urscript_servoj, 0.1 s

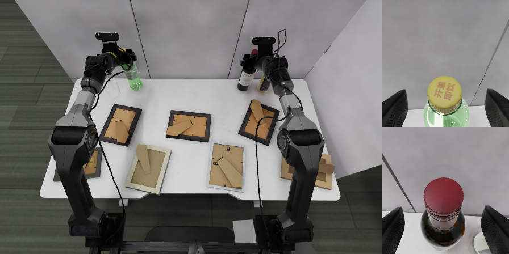R joints 7 134 -125 -5 38 5, 639 -247 204, 77 7 -64, 9 -100 0, 72. L joints -2 124 -115 0 29 1, 631 293 232, 80 -2 -60, -2 -100 1, 72. Camera 3 -5 848, 44 2 -90, 3 -100 -1
servoj([0.1193, 2.3423, -2.1758, -0.0944, 0.6567, 0.0864]) # right
rq_move(66) # right
servoj([-0.0429, 2.1707, -2.0079, -0.0045, 0.5025, 0.0177]) # left
rq_move(66) # left

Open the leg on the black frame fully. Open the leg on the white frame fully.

servoj([0.1195, 2.3409, -2.1671, -0.0904, 0.6547, 0.0856]) # right
rq_move(63) # right
servoj([-0.0428, 2.1772, -2.0115, -0.0056, 0.5171, 0.0185]) # left
rq_move(64) # left
